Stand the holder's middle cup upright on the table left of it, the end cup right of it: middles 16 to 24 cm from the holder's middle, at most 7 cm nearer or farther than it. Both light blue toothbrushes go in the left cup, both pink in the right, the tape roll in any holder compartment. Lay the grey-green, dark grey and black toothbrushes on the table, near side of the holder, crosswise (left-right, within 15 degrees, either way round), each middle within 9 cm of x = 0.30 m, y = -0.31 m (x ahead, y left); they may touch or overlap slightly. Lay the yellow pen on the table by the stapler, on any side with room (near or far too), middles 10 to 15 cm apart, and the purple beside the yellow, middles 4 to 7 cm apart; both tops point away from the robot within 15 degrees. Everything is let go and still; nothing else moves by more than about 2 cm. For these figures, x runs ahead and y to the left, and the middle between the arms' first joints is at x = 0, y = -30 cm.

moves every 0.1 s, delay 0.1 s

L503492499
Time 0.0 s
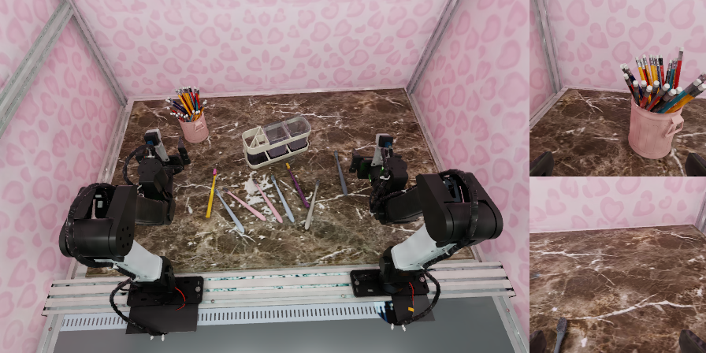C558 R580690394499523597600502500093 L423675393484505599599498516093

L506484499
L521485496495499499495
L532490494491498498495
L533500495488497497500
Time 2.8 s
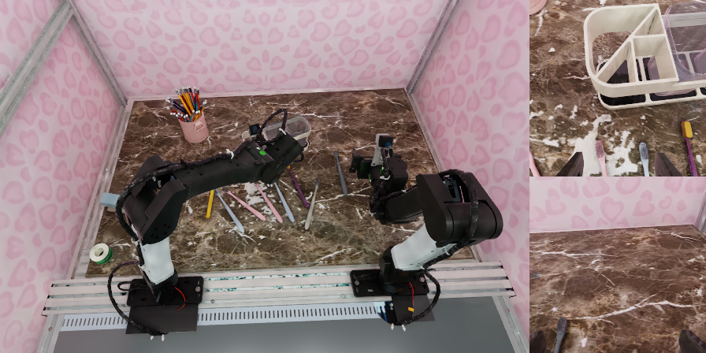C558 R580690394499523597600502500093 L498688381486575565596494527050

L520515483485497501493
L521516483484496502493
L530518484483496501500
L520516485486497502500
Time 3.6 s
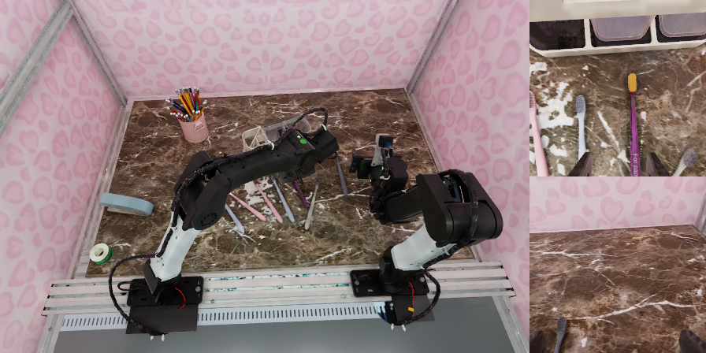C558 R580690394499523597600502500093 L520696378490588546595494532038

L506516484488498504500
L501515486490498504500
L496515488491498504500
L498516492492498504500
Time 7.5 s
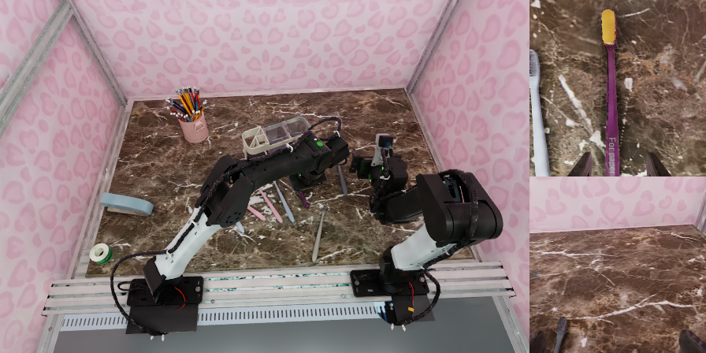C558 R580690394499523597600502500093 L526708372490595528594500534038

L493502497
L496497499
L498495500
L499495501
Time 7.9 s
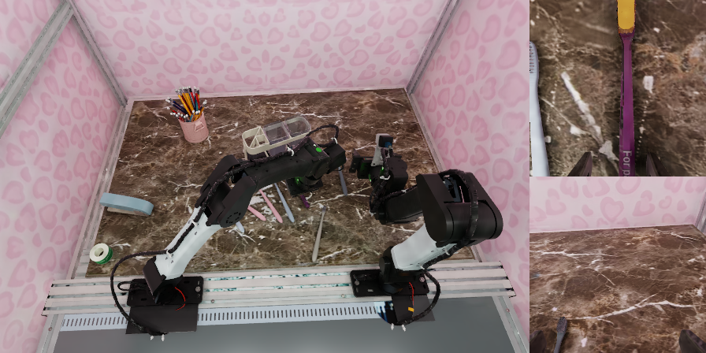C558 R580690394499523597600502500093 L524714371487596527594503534038

L499495501
L499497501
L500500500500500500500
hold
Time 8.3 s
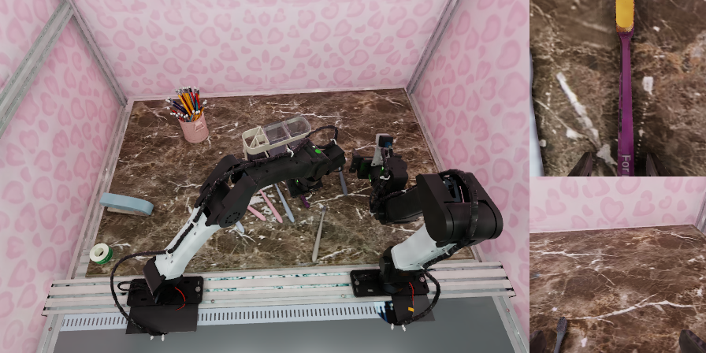C558 R580690394499523597600502500093 L524714371489595527594502534038

hold
hold
L499499499500500501462
L499499499500500501462
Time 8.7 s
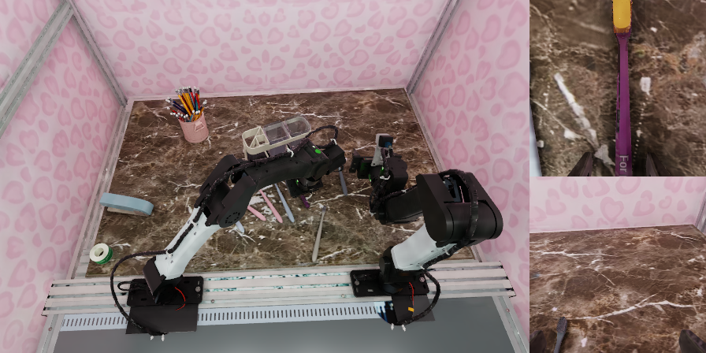C558 R580690394499523597600502500093 L524714371489595528594501534027

L498499500500500501485
L498499500500500501490
L498499500500500501490
L498499500500500501490
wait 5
L497486499
L496472498
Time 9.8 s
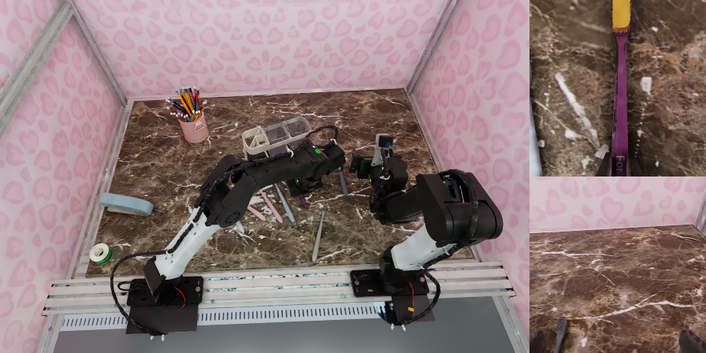C558 R580690394499523597600502500093 L524714371489595527594502534010

R497486502498499500500 L484464490500502500490
R495472503496498500500 L471460482500503499490
R487464509493495499483 L461465475500505499490
R479468514489493498483 L463471476501505497490
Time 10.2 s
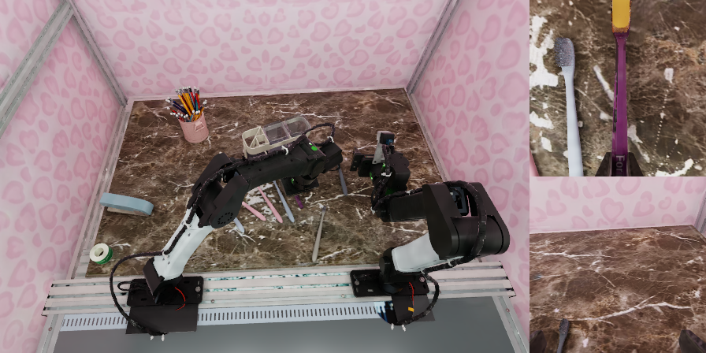C558 R580684394499523597600502501090 L518707367486596526594505533010

R472488514481491498491 L468481479502506496490
R478507507481493498500 L481491487502505497490
R478508505481494497485 L481494487502505496490
R474505507482493497485 L478495486502505496490
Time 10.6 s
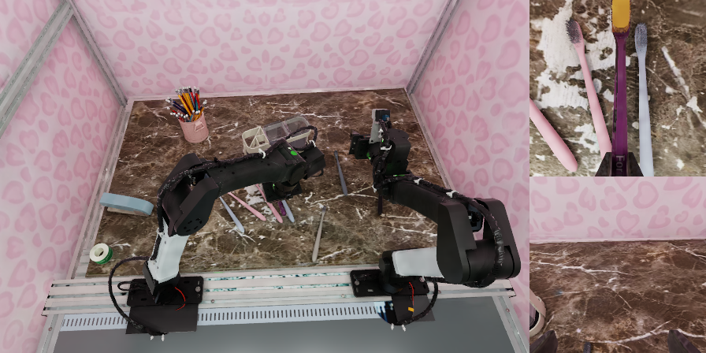C558 R573676400492534594600502507071 L506702359487596527596505529010

R468495514483491497491 L468495479502505496490
R477496511487494497500 L480491487502504495490
R479501509486494497485 L480492489502504495490
R476505508484494497485 L477496489502505495490
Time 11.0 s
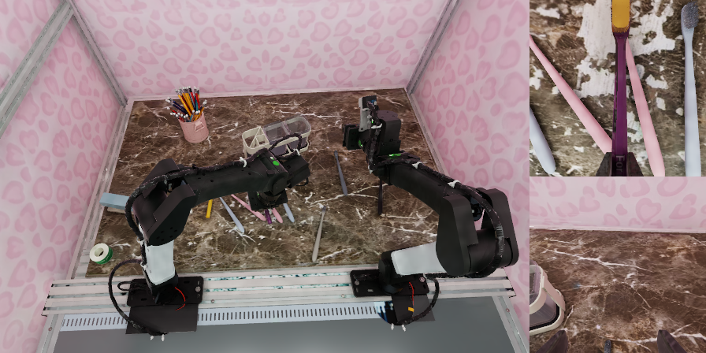C558 R564672404486545588599501515056 L497700353489595528597504525010

R471501513484492497492 L465499483501505497490
R477498510489494498500 L474497489501504497490
R479500507489494498487 L476496493502504496490
R478503507487494498487 L472498493501504496490
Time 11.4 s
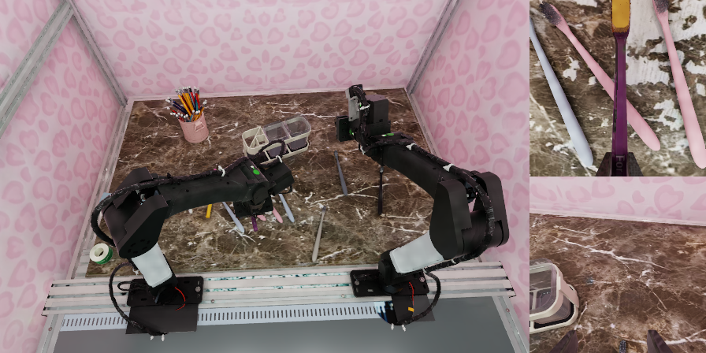C558 R558671408483554582598501520046 L488700347490595528597504522010

R472500512486493498493 L460500489500504497490
R477498508490494498500 L472498493501504497490
R478501505490494498490 L473498496501505497490
R479504504488494498490 L470501497501506498490
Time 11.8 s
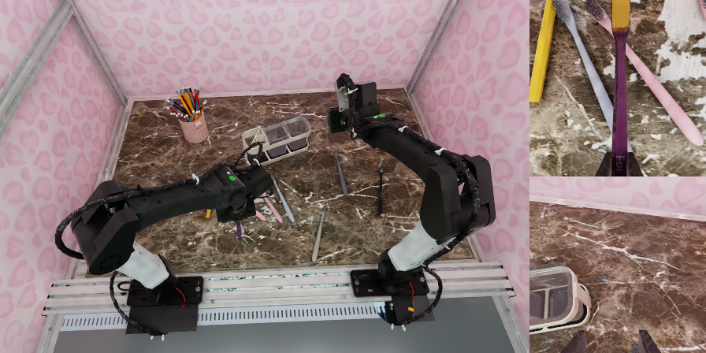C558 R551671412480563575597501525032 L476700344492595529598503519010

R474503509488493498494 L459502496500505498490
R479501506491494499500 L471500497500505498490
R480503503490494499493 L473500500501506498490
R481505503490494499493 L469502501500507498490
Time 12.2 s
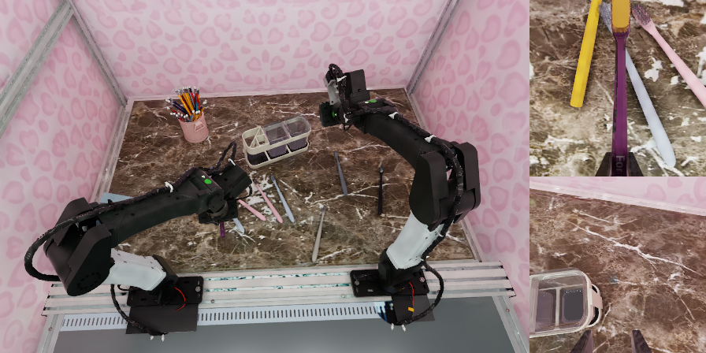C558 R545671416478570568596502529024 L465699343493595529599502517010

R477504507489493499500 L458504501500507499490
R481504503492494499500 L471502501500507498490
R485507499492495499500 L474503502500509498490
R489509496493495499500 L471507502499510499490
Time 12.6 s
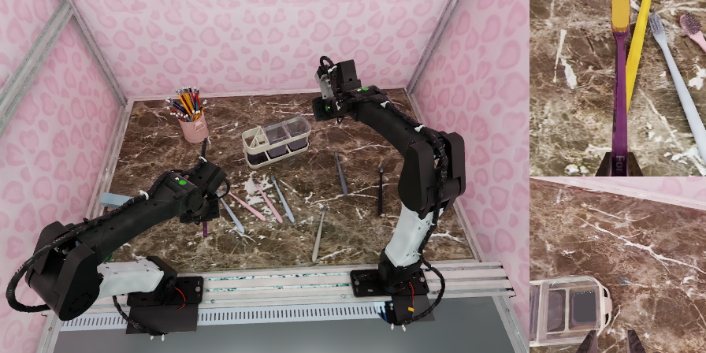C558 R540672419476575562594504533021 L453699343494596528599502515010

R489509499493495499500 L462508503500509499490
R490507500495496499500 L475505503501509498490
R490506500496496499500 L481509505502510498490
R490505499496495499500 L483513506502511497490
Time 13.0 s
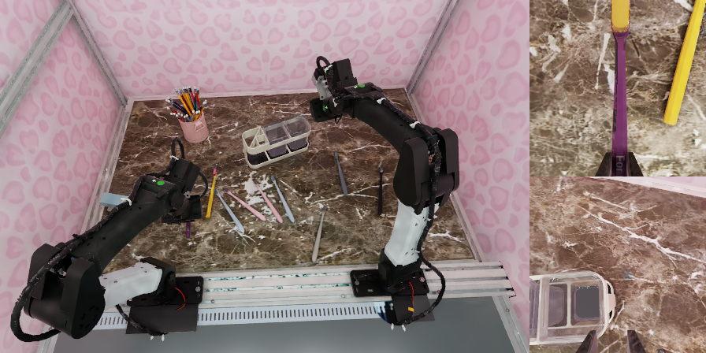C558 R539675419476578558594505534021 L441701343494596526599503512010

R490504500497495500500 L480516506503509497490
R490503500497496500500 L485512507504509497490
R491503499497496500500 L495511509505508497490
R492501500498496500500 L500511509505507498490
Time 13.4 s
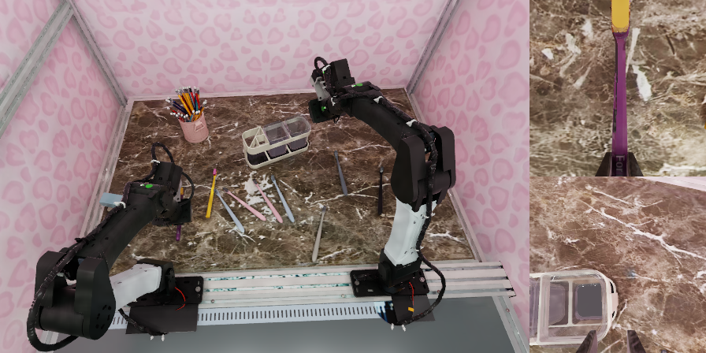C558 R538676419475579555594505535021 L434706342495597525599503510010

R492501500498496500500 L502512508505506498490
R492501500499497499500 L502512506504504498490
R493501500499497499500 L501511506504502497490
R493501499499497499500 L501511507504502497490
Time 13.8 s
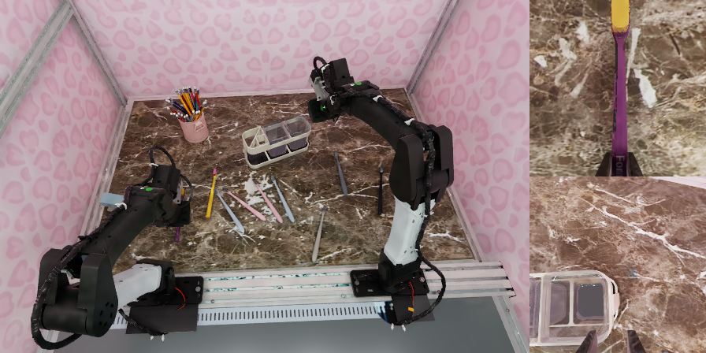C558 R537676419474580554593506536021 L434709343496597526600503505010

R494501500499497499500 L501511507504502497490
R494501500498497499500 L502510506504502498490
R494500500499497500500 L502507506504502498490
R494500500 L502504506504501498490
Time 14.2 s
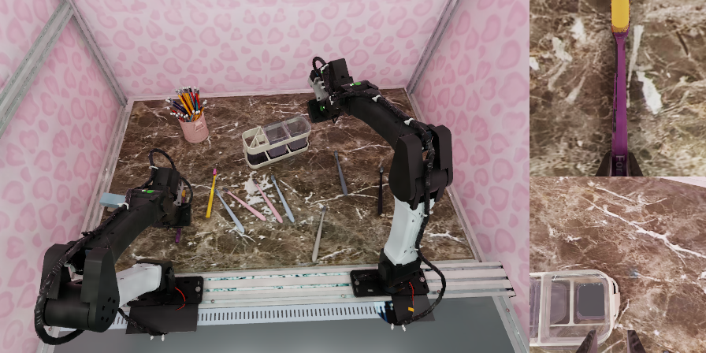C558 R537677419474580554593506536021 L433712343496597526600503504010

R494500499 L502503505504501498490
R494500499 L502502504503501498490
R495500499 L502503503503501498490
R495500499 L502502503503501498490
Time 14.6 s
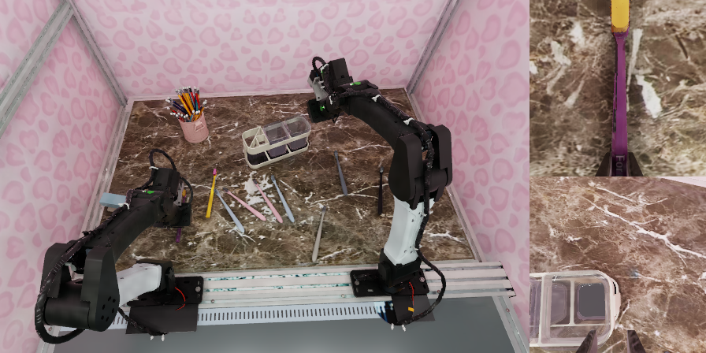C558 R537677420474580554593506536021 L433712344497596527600502504010

R494500499 L502502503503501498490
R495500499 L502502503503501498490
R495500499 L502502503503501498490
R495500499 L502502503503501498490
R495500499 L502501503502500498490
R495500499 L501500504
R495500499 L501499503
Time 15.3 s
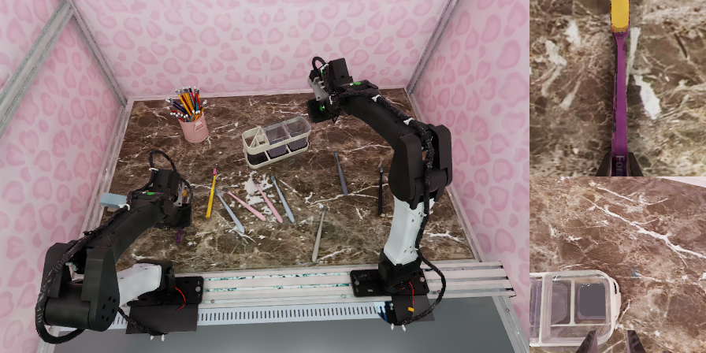C558 R536677419474580553593506537021 L434713344498596528600501504010

R496500500 L500499502
R497500500
hold
hold
